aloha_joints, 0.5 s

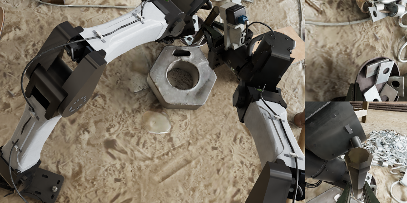R joints 6 94 54 19 -39 -16, 442 -75 185, 65 71 -29, 74 -67 3, 20. L joints -28 126 103 -39 -8 -55, 483 -4 65, 47 -10 -88, 41 -86 31, 4. Camera -2 4 851, 32 -2 -95, 30 -95 12
[-0.492, 2.201, 1.789, -0.677, -0.138, -0.968, 0.04, 0.111, 1.648, 0.944, 0.324, -0.684, -0.276, 0.22]

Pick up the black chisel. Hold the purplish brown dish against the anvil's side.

[-0.492, 2.201, 1.789, -0.677, -0.143, -0.968, 0.00, 0.123, 1.665, 0.977, 0.316, -0.683, -0.276, 0.00]
